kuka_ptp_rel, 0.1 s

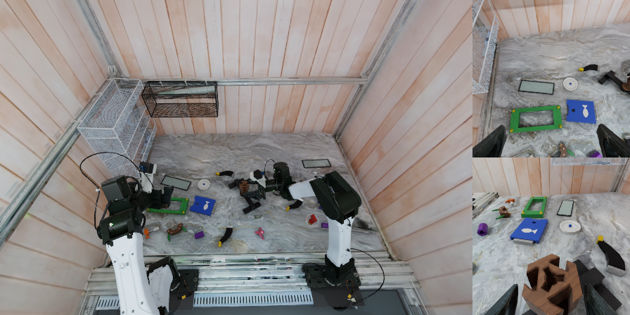R joints 24 118 55 33 -59 -27, 350 7 75, 6 97 -25, 100 -6 -1, 64. L joints 23 46 60 -53 27 21, 248 327 275, 81 -14 -58, -18 -98 -1, 92. Camera -117 59 880, 63 -1 -78, -2 -100 0

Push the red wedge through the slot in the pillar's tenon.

R: PTP_REL {A1 -0.52, A2 -0.53, A3 -0.38, A4 -0.61, A5 -0.50, A6 -0.51}
R: GRIP(65.3)
